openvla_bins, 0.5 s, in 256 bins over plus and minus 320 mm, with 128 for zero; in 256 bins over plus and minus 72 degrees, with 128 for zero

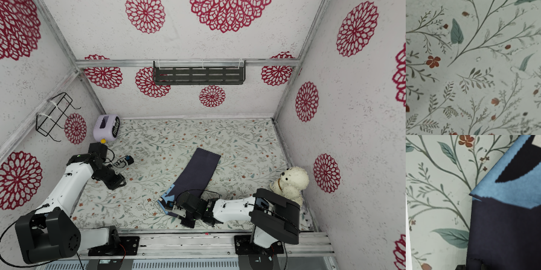R -106 370 799, -62 42 66, 18 -74 64, 13. L -377 216 811, 18 50 85, 72 52 -45, 41. Camera 875, 0 -65 -76

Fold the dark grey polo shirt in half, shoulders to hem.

128 128 128 128 128 128 0 128 128 128 128 128 128 115
